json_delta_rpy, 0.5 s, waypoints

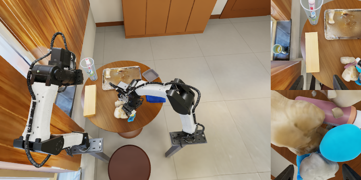R 179 22 59, -15 14 -98, 69 -69 -20, 71. L 259 274 330, 54 1 -84, 1 -100 0, 43. Camera -193 2 900, 53 -2 -85, -7 -100 -3

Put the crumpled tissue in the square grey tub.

{"right": {"position": {"x": -0.2, "y": -1.1, "z": -7.0}, "rotation": {"roll": -0.2, "pitch": -0.1, "yaw": -1.2}, "grip": 0.74}, "left": {"position": {"x": 0.6, "y": -0.6, "z": 0.1}, "rotation": {"roll": -0.3, "pitch": -0.3, "yaw": 0.0}, "grip": 0.47}}
